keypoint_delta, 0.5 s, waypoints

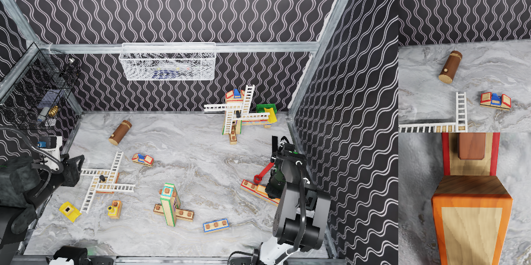R 283 856 361, 0 100 -2, -50 -2 -87, 31. L -385 576 355, 10 43 90, 99 -1 -10, 45. Camera 914, -1 79 62, 100 1 0

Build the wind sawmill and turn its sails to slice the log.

R498514490479499472512500525 L500500500505500499496500500
